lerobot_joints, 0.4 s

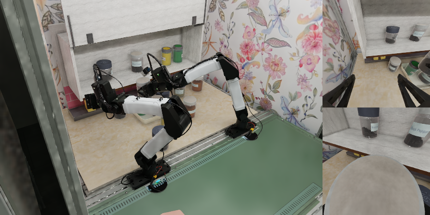R joints 54 112 84 0 32 13, 395 93 202, 87 30 -40, 35 -94 5, 79. L joints 29 56 44 -7 35 11, 328 375 278, 96 -13 -26, -14 -99 0, 91. Camera -668 694 866, 69 -47 -54, -56 -83 0
{"right_j1.pos": 54.3, "right_j2.pos": 111.9, "right_j3.pos": 84.0, "right_j4.pos": -0.1, "right_j5.pos": 31.9, "right_j6.pos": 12.7, "right_grip.pos": 86, "left_j1.pos": 29.0, "left_j2.pos": 55.6, "left_j3.pos": 43.6, "left_j4.pos": -7.1, "left_j5.pos": 35.1, "left_j6.pos": 11.3, "left_grip.pos": 99}

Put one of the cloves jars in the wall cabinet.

{"right_j1.pos": 50.0, "right_j2.pos": 100.9, "right_j3.pos": 79.3, "right_j4.pos": -4.5, "right_j5.pos": 37.6, "right_j6.pos": 16.7, "right_grip.pos": 65, "left_j1.pos": 29.0, "left_j2.pos": 55.6, "left_j3.pos": 43.6, "left_j4.pos": -7.1, "left_j5.pos": 35.1, "left_j6.pos": 11.3, "left_grip.pos": 100}
